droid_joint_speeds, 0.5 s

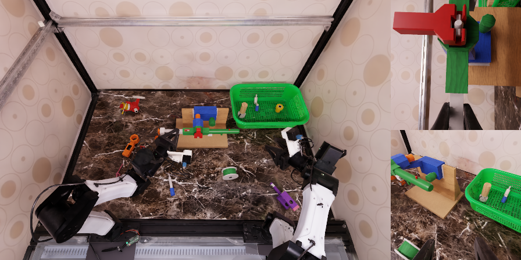R joints -26 53 44 -34 -58 -39, 273 -305 235, 77 53 -36, 56 -83 -2, 43. L joints -39 83 26 58 -7 90, 337 63 207, 85 -52 2, 1 -1 -100, 14. Camera -89 -15 912, 53 0 -85, 0 -100 0

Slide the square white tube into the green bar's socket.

[0.00, 0.00, 0.00, 0.00, 0.00, 0.00, 0.52, 0.02, -0.01, -0.02, -0.03, 0.02, 0.02, 0.91]
